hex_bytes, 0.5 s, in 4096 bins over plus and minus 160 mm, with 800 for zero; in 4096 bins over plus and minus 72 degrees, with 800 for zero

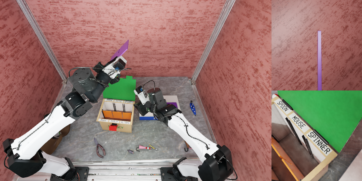R 18 654 437, -57 60 56, 73 4 69, 35. L -80 359 461, 41 -14 90, 69 69 -20, 3. Camera 892, 1 77 63, 100 -1 0

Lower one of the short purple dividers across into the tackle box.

84158A7458BF8937669BD51D74A68972E6386DDFFF
